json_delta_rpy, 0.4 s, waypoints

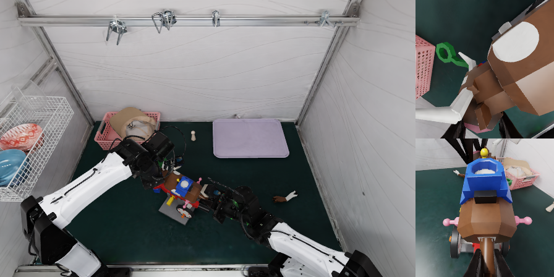R 219 -54 168, 49 79 -36, 87 -48 14, 16. L 285 130 209, 34 7 -94, -85 -39 -34, 36. Camera -125 -61 900, 65 -1 -76, -1 -100 0

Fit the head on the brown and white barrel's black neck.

{"right": {"position": {"x": -2.3, "y": 2.7, "z": 1.6}, "rotation": {"roll": 2.4, "pitch": 5.0, "yaw": 1.4}, "grip": 0.00}, "left": {"position": {"x": 13.7, "y": -10.3, "z": 6.3}, "rotation": {"roll": -12.0, "pitch": -24.0, "yaw": -1.9}, "grip": 0.00}}
